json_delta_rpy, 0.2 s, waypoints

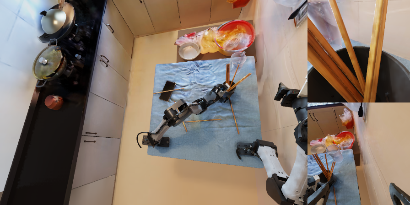R 249 -350 388, 84 -15 -52, -17 -99 0, 93. L 372 -169 53, 60 -78 -21, -79 -61 -1, 77. Camera 2 4 1060, 25 30 -92, 8 -95 -29

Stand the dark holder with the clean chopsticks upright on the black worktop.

{"right": {"position": {"x": 0.0, "y": 0.0, "z": 0.2}}, "left": {"position": {"x": 2.7, "y": -0.6, "z": 68.9}, "rotation": {"roll": -3.8, "pitch": -2.7, "yaw": 0.6}, "grip": 0.38}}
